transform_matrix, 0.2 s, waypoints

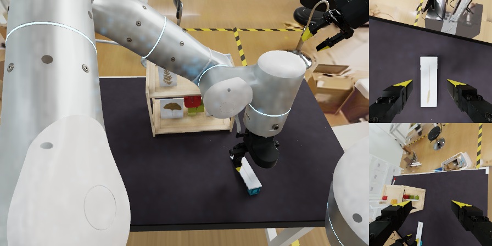R 847 -414 302, 19 56 -81, 16 -83 -54, 86. L 505 -192 73, -9 -2 -100, -22 97 0, 71. Camera 136 27 740, 64 -1 -77, -2 -100 0
right matrix: 0.968 0.158 0.193 0.847 0.023 -0.828 0.560 -0.414 0.248 -0.538 -0.806 0.302; gripper: 0.086
left matrix: -0.971 -0.223 -0.088 0.505 -0.222 0.975 -0.020 -0.192 0.090 0.000 -0.996 0.073; gripper: 0.071

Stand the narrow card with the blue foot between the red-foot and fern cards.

right matrix: 0.969 0.157 0.192 0.847 0.023 -0.828 0.560 -0.413 0.247 -0.538 -0.806 0.303; gripper: 0.087
left matrix: -0.970 -0.225 -0.090 0.504 -0.224 0.974 -0.023 -0.193 0.092 -0.002 -0.996 0.053; gripper: 0.070
